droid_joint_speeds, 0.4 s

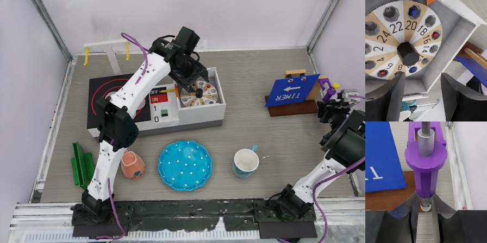R joints -44 104 32 63 -44 -7, 375 -507 94, 99 1 -11, 1 -100 0, 14. L joints -36 131 137 -69 3 -77, 409 -37 187, 35 -30 -89, 57 -68 46, 48. Camera -193 7 938, 51 2 -86, -1 -100 -3

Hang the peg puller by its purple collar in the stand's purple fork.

[0.00, 0.00, 0.00, 0.01, 0.01, 0.00, 1.00, 0.01, 0.02, 0.02, -0.01, 0.02, 0.00, 0.44]
